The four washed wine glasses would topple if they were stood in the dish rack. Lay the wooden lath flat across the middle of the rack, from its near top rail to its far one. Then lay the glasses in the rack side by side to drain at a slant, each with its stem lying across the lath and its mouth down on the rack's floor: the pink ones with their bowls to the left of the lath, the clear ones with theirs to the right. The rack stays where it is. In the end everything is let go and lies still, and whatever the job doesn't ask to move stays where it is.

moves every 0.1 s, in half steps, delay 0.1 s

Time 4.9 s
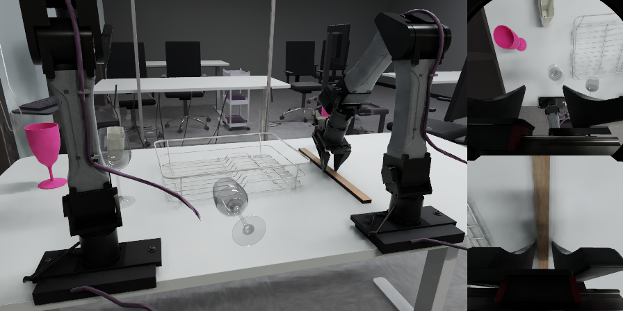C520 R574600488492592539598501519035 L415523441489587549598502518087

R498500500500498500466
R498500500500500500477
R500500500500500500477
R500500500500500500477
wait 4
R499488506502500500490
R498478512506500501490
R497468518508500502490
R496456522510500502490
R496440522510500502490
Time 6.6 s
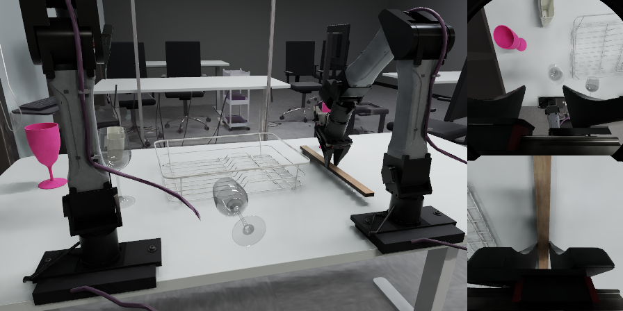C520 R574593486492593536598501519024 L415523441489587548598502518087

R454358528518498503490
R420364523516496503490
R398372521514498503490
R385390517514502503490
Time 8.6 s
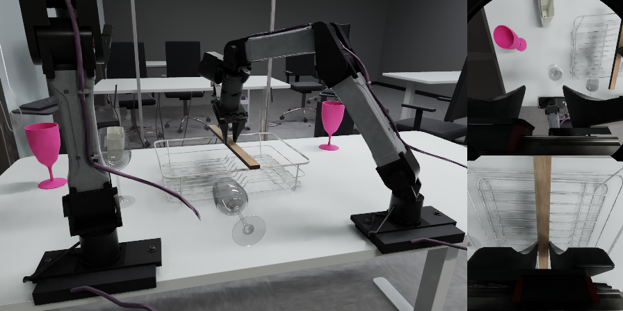C520 R496576480488593536596502528024 L415523441489587548598502518087

R505500505505506497490
R503496507506506499490
R503496507506506499490
R503496507506506499490
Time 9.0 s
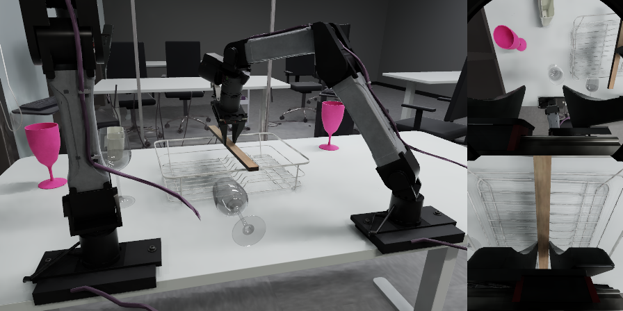C520 R496577480488593535596502528024 L415523441489587548598502518087

R503492507506506499490
R503492507504504499490
R501492504
R499492504
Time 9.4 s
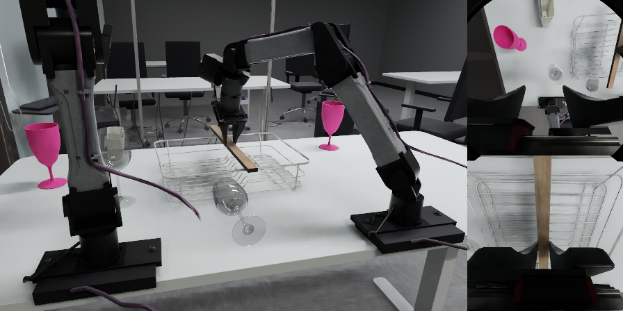C520 R496576480490592537596500526024 L415523441489587548598502518087

R500494502
R498494502
R498494502
R498494500
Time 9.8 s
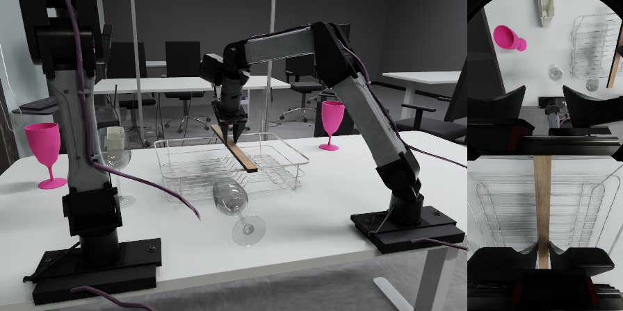C520 R497576480490592537597500526024 L415523441489587548598502518087

R496494501
R496494501
R496494501
hold
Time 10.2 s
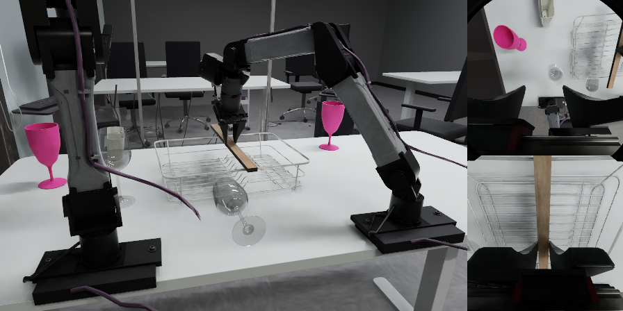C520 R496576481490592538597500526024 L415523441489587548598502518087

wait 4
R498502500
R498508500
R500514500
R500516498
R502524498
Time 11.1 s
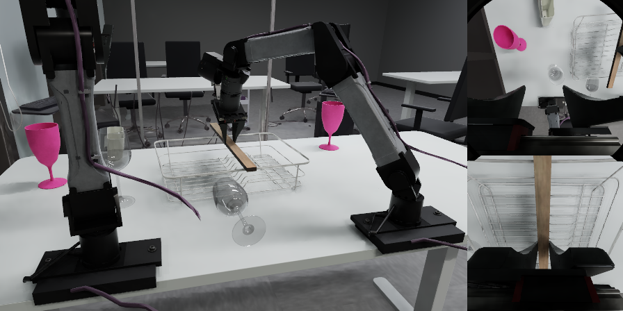C520 R495575481488592539597501526024 L415523441489587548598502518087

R505530495
R509532494
R510530492
R509530494
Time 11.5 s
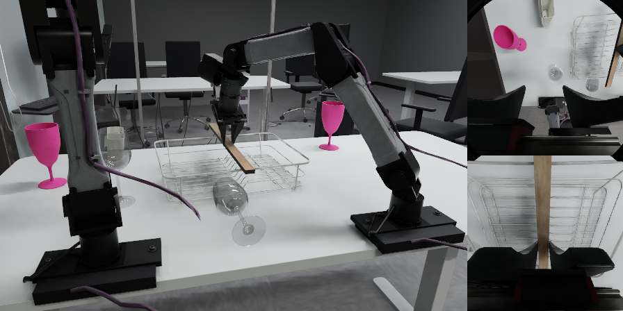C520 R495577481488591539597502526024 L415523441489587548598502518087

R509530494
R509532494
R509528494
R510524492
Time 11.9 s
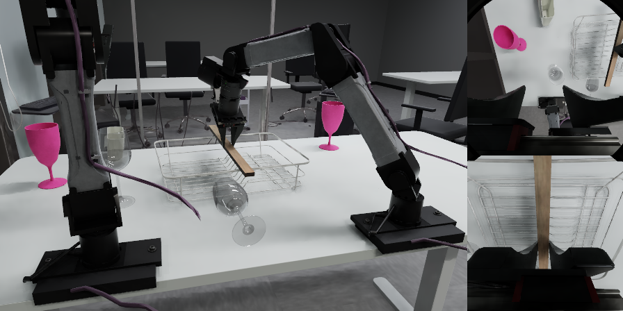C520 R495579481488591539596502526024 L415523441489587548598502518087

R509522494
R509522494
R509522494
R509522494
R509516494
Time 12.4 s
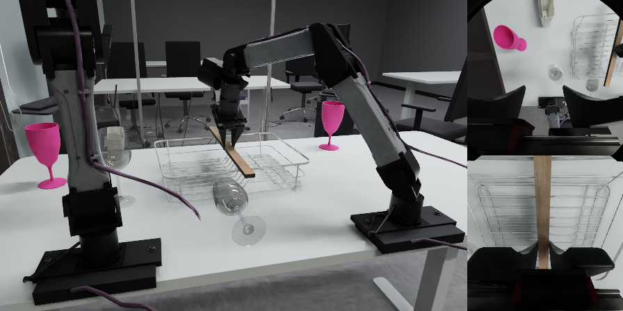C520 R495580481489592538596501526025 L415523441489587548598502518087

R505508497
R500500500500500500490
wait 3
R500500500500500500522
R500500500500500500522
R500500500500500500519
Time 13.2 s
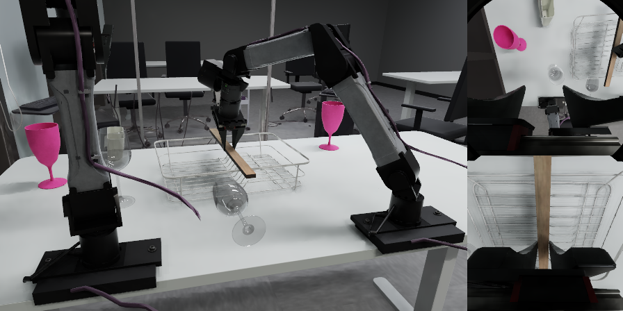C520 R496580481489592538597501526045 L415523441489587548598502518087

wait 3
R495484503502500502500
R493470505
R493444505503500505500
R488422510505500507500
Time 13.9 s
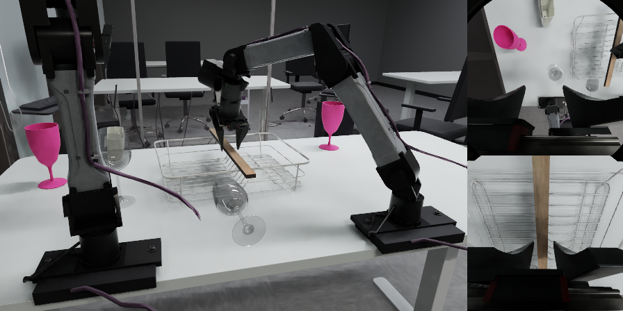C520 R496578480490592538597500526045 L415523441489587548598502518087

R493410493503500507500
R498404477502500509500
R503432433498500508500
R505446399496502511500
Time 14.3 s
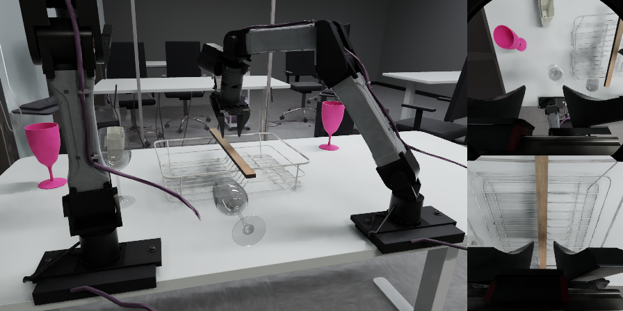C520 R497569477491593536596499527045 L415523441489587548598502518087

R512450372493504515500
R515454367492506519500
R517464369490508519500
R519474367490508519500
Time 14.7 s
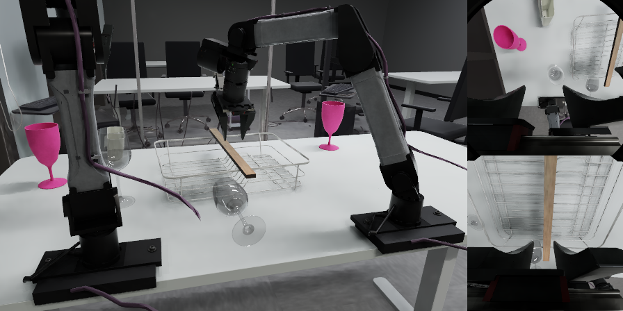C520 R500565454487594532596503528045 L415523441489587548598502518087

R517482367488506520500
R519484367488506520500
R520492372488508522500
R518500373486508522500
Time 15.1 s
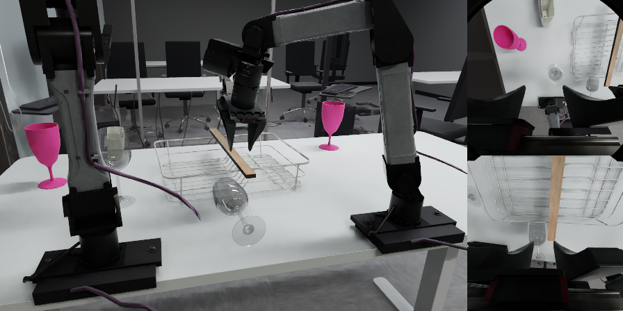C520 R503566432481594528595511529045 L415523441489587548598502518087

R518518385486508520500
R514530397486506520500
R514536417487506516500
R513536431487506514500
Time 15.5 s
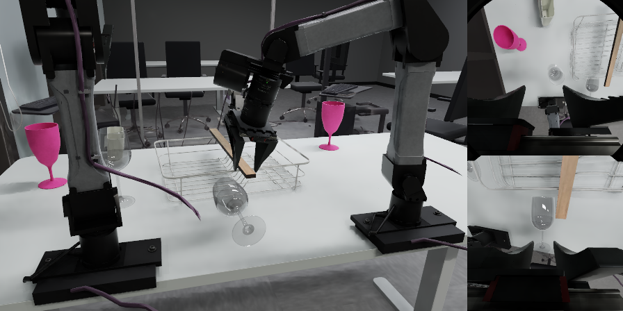C520 R505572415473593524594519529045 L415523441489587548598502518087

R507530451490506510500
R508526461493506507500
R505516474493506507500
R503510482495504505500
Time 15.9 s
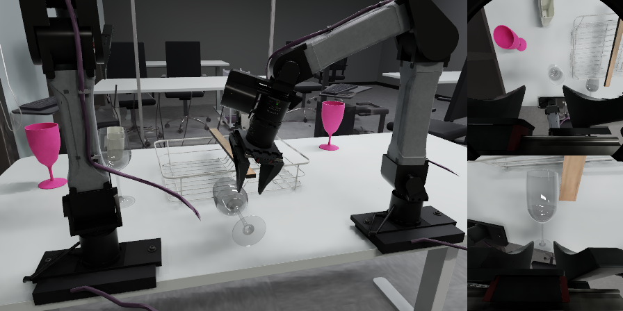C520 R507580407471593520593523527045 L415523441489587548598502518087

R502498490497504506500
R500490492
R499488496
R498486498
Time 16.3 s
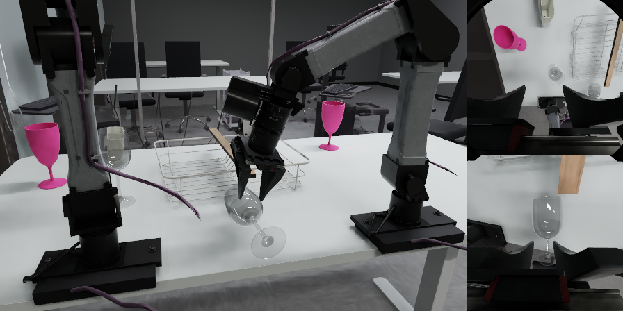C520 R507582405471594520594524526045 L415523441489587548598502518087

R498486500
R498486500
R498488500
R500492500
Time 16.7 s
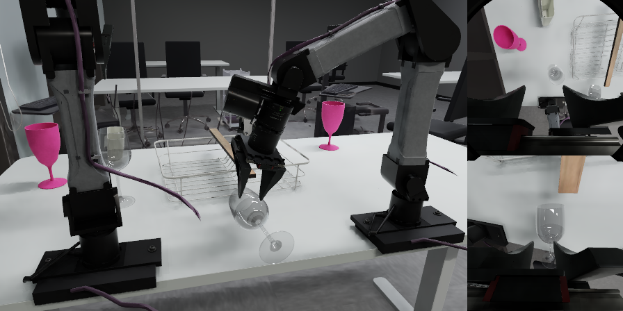C520 R507580405469593520593525526045 L415523441489587548598502518087

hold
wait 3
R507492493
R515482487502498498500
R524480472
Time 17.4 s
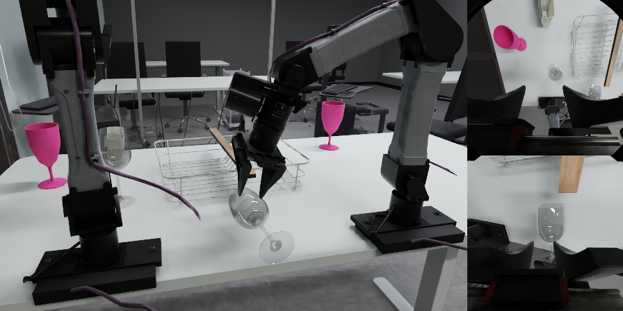C520 R508579404469593519593526526045 L415523441489587548598502518087

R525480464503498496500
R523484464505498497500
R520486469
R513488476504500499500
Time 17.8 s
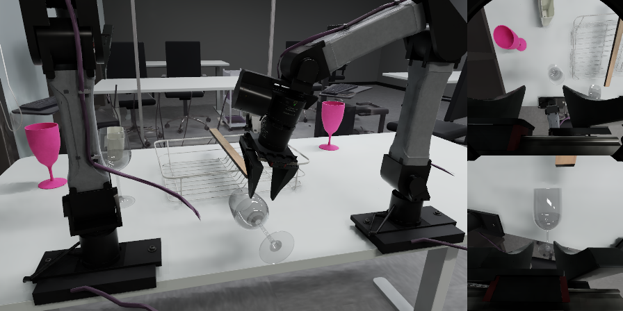C520 R513577397471594518593523529045 L415523441489587548598502518087

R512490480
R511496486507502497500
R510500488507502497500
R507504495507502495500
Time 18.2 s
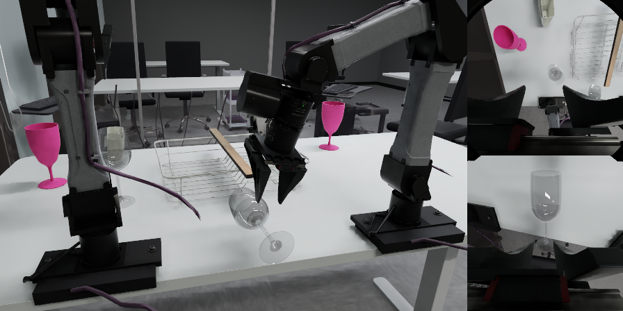C520 R515577393472594518593521530045 L415523441489587548598502518087

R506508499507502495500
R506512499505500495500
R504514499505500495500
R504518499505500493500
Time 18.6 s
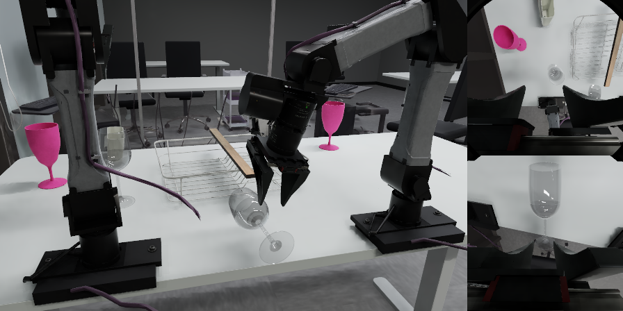C520 R516577391473595518593521531045 L415523441489587548598502518087

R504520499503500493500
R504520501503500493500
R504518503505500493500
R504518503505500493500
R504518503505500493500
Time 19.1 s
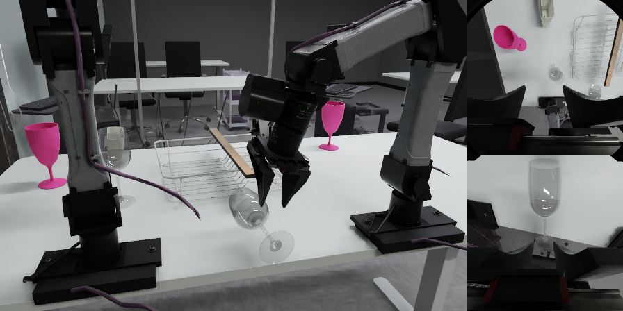C520 R517578390474595518593520531045 L415523441489587548598502518087

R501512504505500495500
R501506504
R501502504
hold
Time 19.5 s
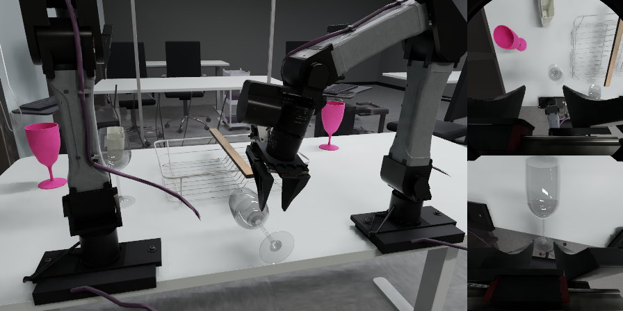C520 R517579390475595519593518531045 L415523441489587548598502518087

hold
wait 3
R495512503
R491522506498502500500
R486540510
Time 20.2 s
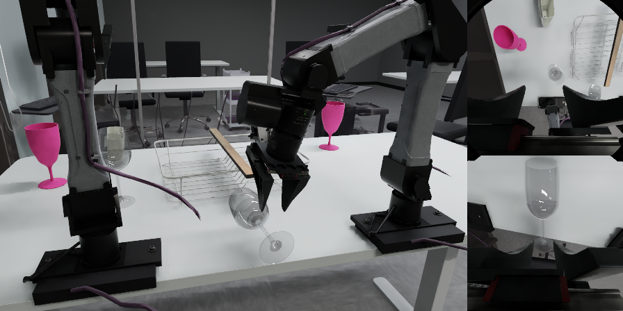C520 R517580391476595520593517531045 L415523441489587548598502518087

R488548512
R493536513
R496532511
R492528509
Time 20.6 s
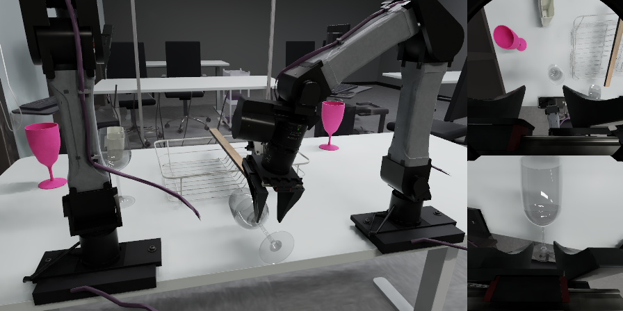C520 R515587392476595521594517530045 L415523441489587548598502518087

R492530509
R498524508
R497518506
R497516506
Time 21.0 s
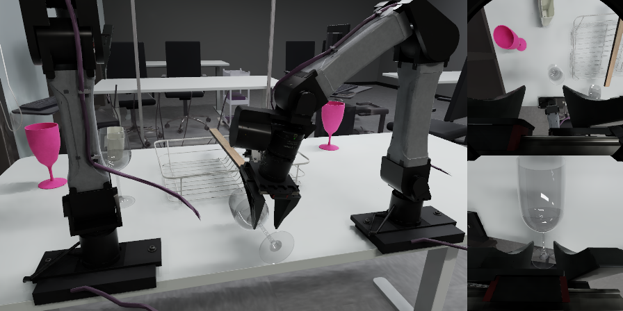C520 R514591393476595521594517530045 L415523441489587548598502518087

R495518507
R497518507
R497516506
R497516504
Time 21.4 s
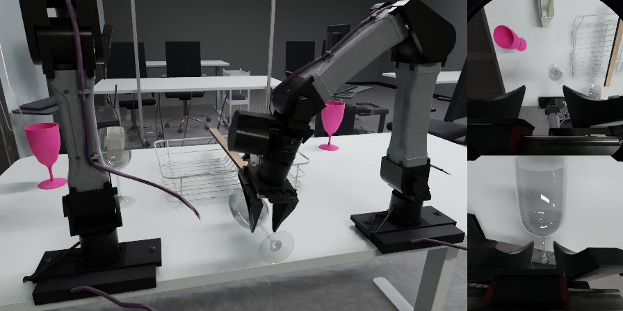C520 R513593393476595521594517530045 L415523441489587548598502518087

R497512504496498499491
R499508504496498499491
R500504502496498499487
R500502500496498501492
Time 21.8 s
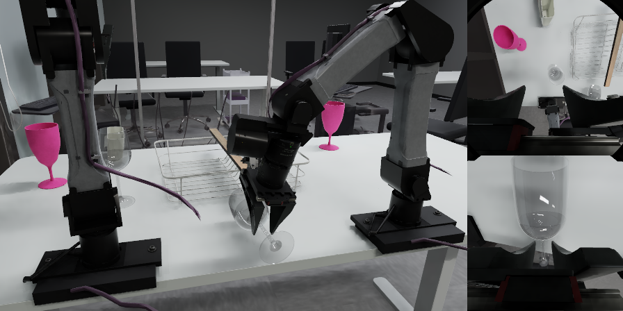C520 R513595394476595521594517530034 L415523441489587548598502518087

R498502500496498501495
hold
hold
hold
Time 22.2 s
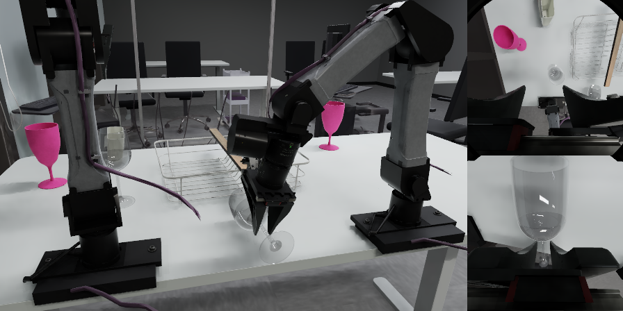C520 R513595394476595520594517530029 L415523441489587548598502518087

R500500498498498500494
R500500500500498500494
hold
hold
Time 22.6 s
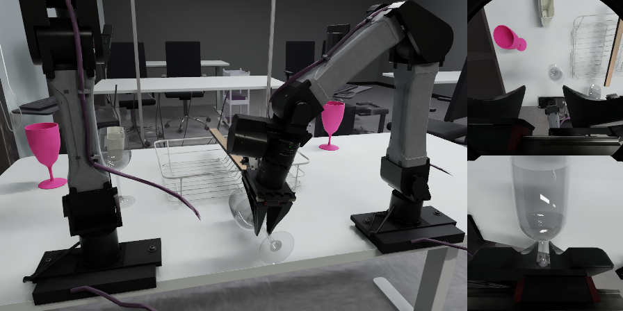C520 R513595394476595519593517531024 L415523441489587548598502518087

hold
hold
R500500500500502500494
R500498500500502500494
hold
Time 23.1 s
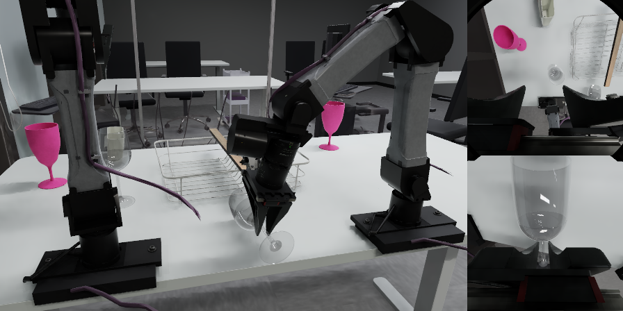C520 R513595394476595519593517531018 L415523441489587548598502518087

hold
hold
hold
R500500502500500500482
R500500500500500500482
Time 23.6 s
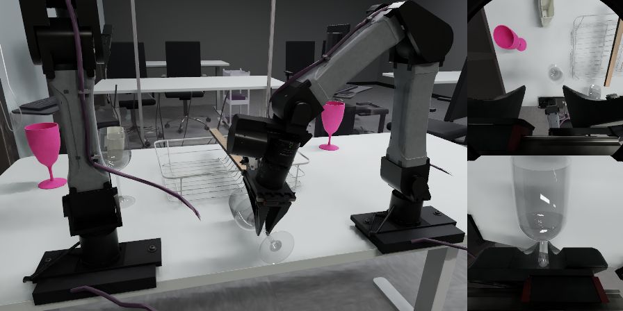C520 R513595394476595519593517531013 L415523441489587548598502518087

R500500500500500500494
R500500502500500500494
R500500500500500500494
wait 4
R494488499500500502494 L498504502500494502500
R488478498499500506494 L495510503499490504500
R484466497498500508494 L486518510501480506500
R478452496498500510494 L481524515502472511500
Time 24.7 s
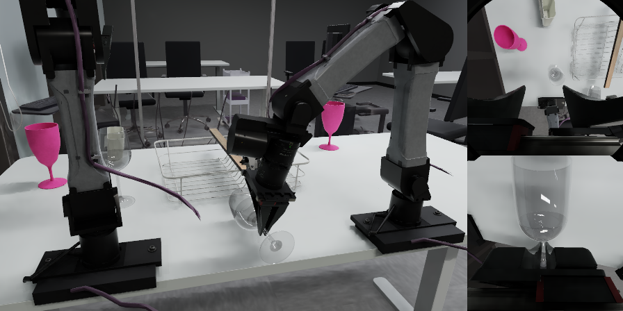C520 R513595394477595519594517531008 L414525443487587548598503521087

R474436495498500512494 L476530518503462515500
R467422494497500518494 L470532517505454517500
R467402494496502520494 L466536516506448520500
R471388492497502518494 L462538515508446520500
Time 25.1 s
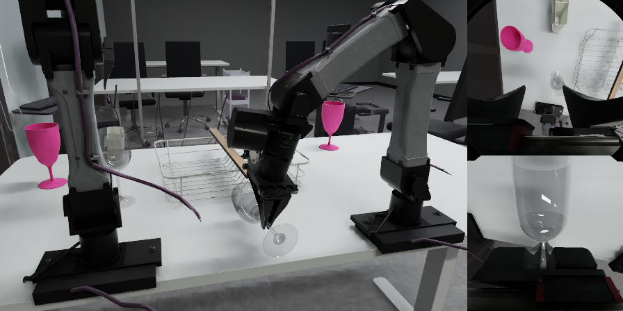C520 R514589394479596520594514531008 L410531448472584546592509538087

R477368481498512520494 L460542517508444522500
R481354470500520522494 L458546516508444524500
R485360483498534522494 L458546516510444524500
R484372501496544520494 L458550516510444524500
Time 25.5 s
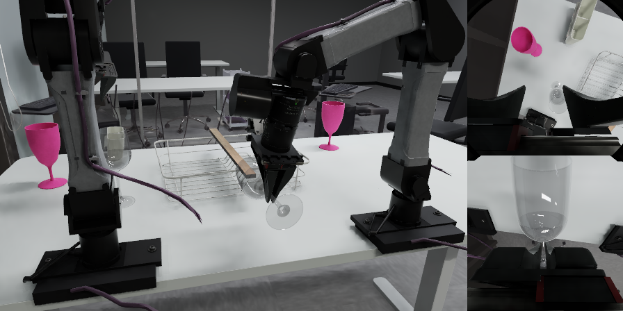C520 R516574392481596521596513526008 L406538452455579542580515557087

R481406537493552513494 L459552514511446527500
R474432562492554509494 L459552514513446527500
R472454584491554506494 L459550511513448527500
R473466588487550502494 L459548511515450529500
